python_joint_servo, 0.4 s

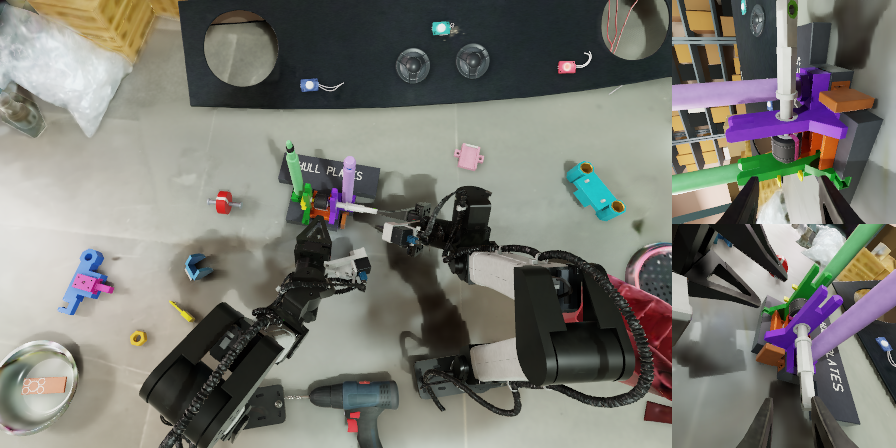R joints -5 95 26 28 -59 -69, 319 -115 82, 46 82 -34, 82 -26 51, 27. L joints -44 104 19 68 -26 83, 323 15 86, 92 -29 -26, -25 8 -97, 43. Camera 87 17 829, 30 -5 -95, -15 -99 0
right.servo_j([-0.093, 1.655, 0.450, 0.490, -1.033, -1.209])
right.gripper.move(0.027)
left.servo_j([-0.774, 1.808, 0.336, 1.178, -0.448, 1.443])
left.gripper.move(0.043)

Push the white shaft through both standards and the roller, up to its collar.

right.servo_j([-0.183, 1.579, 0.442, 0.375, -1.030, -1.290])
right.gripper.move(0.028)
